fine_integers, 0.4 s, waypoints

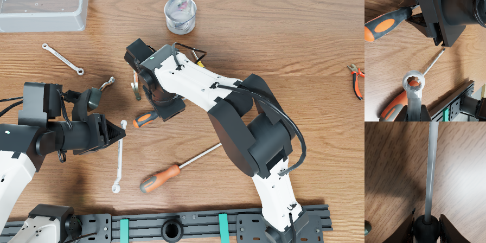R 309 25 36, 4 4 -100, -85 -53 -6, 24. L 201 117 154, 24 -68 -69, 2 -71 71, 10. Camera -19 -32 841, 34 1 -94, -1 -100 -2
30896,2549,3650,-26987,14911,-193,2353,20150,11722,15350,23456,1418,2824,1000

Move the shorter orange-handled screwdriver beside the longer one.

30876,1743,1736,-27350,15105,-4,0,20145,11720,15362,23452,1439,2819,0
